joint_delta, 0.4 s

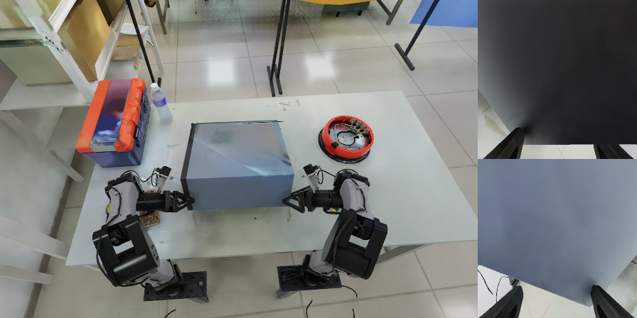R joints -27 83 52 -75 -61 -60, 234 -178 157, 28 85 -45, 51 -52 -68, 68. L joints 22 88 58 -76 60 49, 246 176 163, 20 -85 -48, -39 -52 76, 68. Camera -106 10 956, 54 -2 -84, -6 -100 -1

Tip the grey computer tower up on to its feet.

R585522735354364607498 L417505743358601355498
